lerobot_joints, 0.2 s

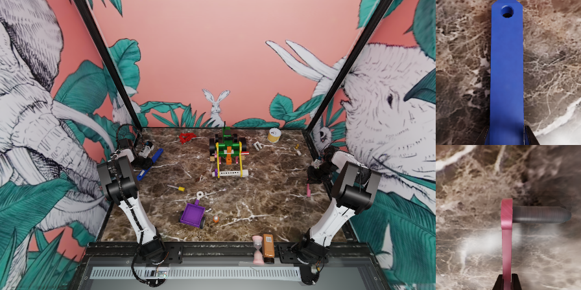R joints -26 113 79 -58 -8 -5, 327 -435 31, 3 15 -99, -35 -92 -15, 6. L joints 26 121 83 -32 21 43, 446 448 20, 44 -19 -88, -37 -93 2, 28. Camera -118 71 880, 63 -2 -77, 0 -100 2
{"right_j1.pos": -25.6, "right_j2.pos": 112.6, "right_j3.pos": 78.8, "right_j4.pos": -58.0, "right_j5.pos": -8.2, "right_j6.pos": -5.3, "right_grip.pos": 6, "left_j1.pos": 25.6, "left_j2.pos": 120.7, "left_j3.pos": 82.9, "left_j4.pos": -32.1, "left_j5.pos": 21.2, "left_j6.pos": 43.0, "left_grip.pos": 30}

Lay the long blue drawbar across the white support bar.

{"right_j1.pos": -24.8, "right_j2.pos": 106.3, "right_j3.pos": 77.3, "right_j4.pos": -59.0, "right_j5.pos": -10.3, "right_j6.pos": -9.1, "right_grip.pos": 0, "left_j1.pos": 23.9, "left_j2.pos": 110.2, "left_j3.pos": 79.8, "left_j4.pos": -36.9, "left_j5.pos": 20.3, "left_j6.pos": 40.3, "left_grip.pos": 0}
